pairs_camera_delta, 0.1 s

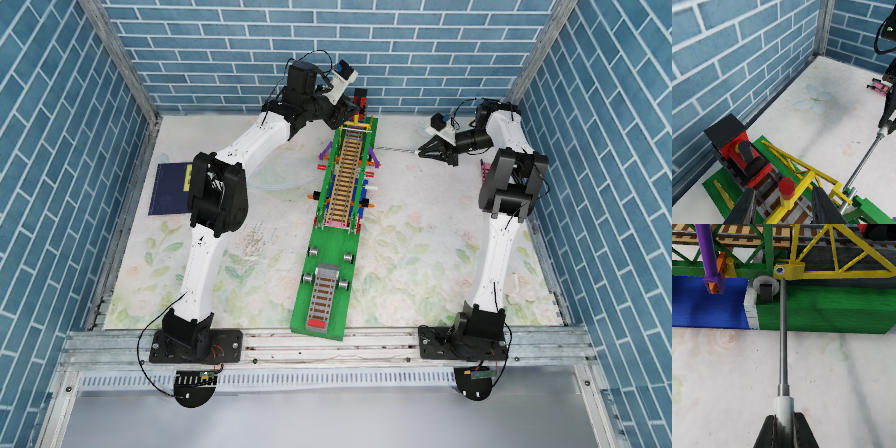R 245 -201 1024, -85 13 52, 15 -87 46, 12. L 39 -309 953, 74 -25 62, 58 72 -39, 36. Camera 890, 2 -49 -87

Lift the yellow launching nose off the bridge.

R: position x=+0 y=+6 z=+1 rotation rx=-1.8 ry=-1.2 rz=+1.1 grip=-12 | L: position x=+0 y=+0 z=+0 rotation rx=+0.0 ry=+0.1 rz=+0.1 grip=-1
